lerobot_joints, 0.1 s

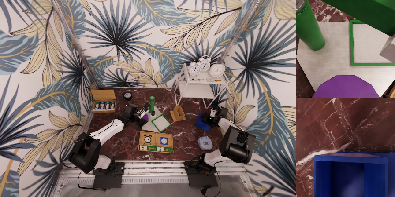R joints -28 89 48 -19 -19 12, 337 -426 62, 55 6 -83, -47 -80 -37, 51. L joints -28 82 48 -11 19 19, 315 75 126, 42 -60 -68, -82 -57 0, 71. Camera -94 68 887, 62 -3 -79, -1 -100 3
{"right_j1.pos": -28.0, "right_j2.pos": 88.8, "right_j3.pos": 47.6, "right_j4.pos": -19.0, "right_j5.pos": -19.1, "right_j6.pos": 12.0, "right_grip.pos": 56, "left_j1.pos": -27.9, "left_j2.pos": 81.9, "left_j3.pos": 48.3, "left_j4.pos": -11.1, "left_j5.pos": 19.0, "left_j6.pos": 19.0, "left_grip.pos": 78}

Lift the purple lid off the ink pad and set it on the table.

{"right_j1.pos": -28.0, "right_j2.pos": 88.8, "right_j3.pos": 47.6, "right_j4.pos": -19.0, "right_j5.pos": -19.1, "right_j6.pos": 12.0, "right_grip.pos": 41, "left_j1.pos": -27.6, "left_j2.pos": 82.1, "left_j3.pos": 48.6, "left_j4.pos": -11.4, "left_j5.pos": 19.1, "left_j6.pos": 19.4, "left_grip.pos": 74}
